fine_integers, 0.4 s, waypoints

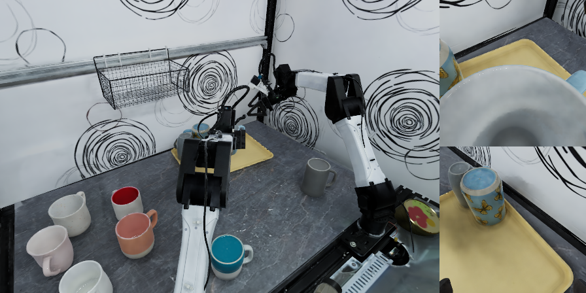R 578 -344 184, 57 63 -53, 73 -69 -4, 94. L 504 -172 133, 65 -60 -46, -65 -75 6, 80. Camera -140 326 615, 69 -49 -54, -58 -82 0
57778,-34364,18392,-22455,-9415,-12241,9428,50379,-17152,13338,22445,-7899,13298,7960

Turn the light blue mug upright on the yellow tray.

57671,-35130,16216,-22563,-10558,-11477,9442,50836,-19416,10399,22002,-9049,13674,3890
